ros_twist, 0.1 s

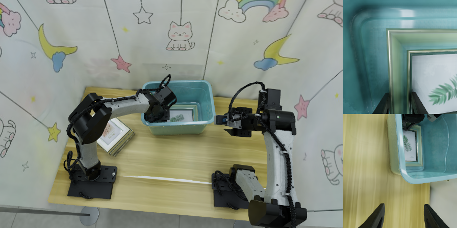R 184 -233 242, 34 50 -80, 92 0 40, 52. L 280 33 43, 20 -13 -97, 7 -99 14, 27. Camera -162 -40 955, 46 3 -89, 7 -100 1

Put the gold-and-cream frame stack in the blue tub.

right_twist: {linear: {x: 0.000, y: 0.000, z: 0.000}, angular: {x: 0.00, y: 0.00, z: 0.00}}
right_gripper: {position: 0.052}
left_twist: {linear: {x: -0.001, y: -0.001, z: -0.025}, angular: {x: 0.00, y: 0.00, z: 0.00}}
left_gripper: {position: 0.000}
